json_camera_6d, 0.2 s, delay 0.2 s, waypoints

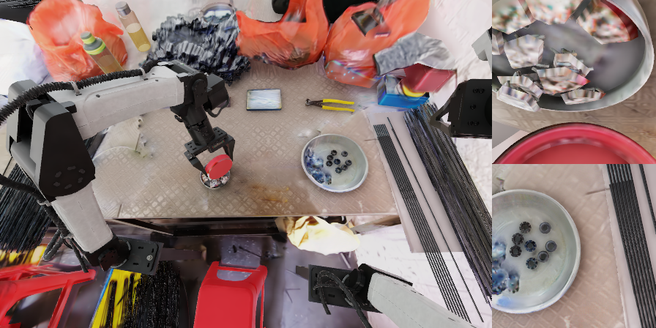R 322 -70 324, 13 -7 99, 99 9 -12, 27. L -79 3 567, 28 76 59, 81 -52 27, 77. Camera 593, -6 -41 -91
{"right": {"position": [0.322, -0.070, 0.324], "rotation": [0.076, -0.994, -0.077, 0.989, 0.085, -0.124], "gripper": 0.027}, "left": {"position": [-0.079, 0.003, 0.567], "rotation": [-0.514, -0.400, 0.759, 0.809, -0.520, 0.275], "gripper": 0.077}}

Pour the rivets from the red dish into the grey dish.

{"right": {"position": [0.322, -0.070, 0.324], "rotation": [0.076, -0.994, -0.077, 0.989, 0.085, -0.124], "gripper": 0.027}, "left": {"position": [-0.061, -0.031, 0.561], "rotation": [-0.568, -0.697, 0.438, 0.817, -0.541, 0.200], "gripper": 0.035}}
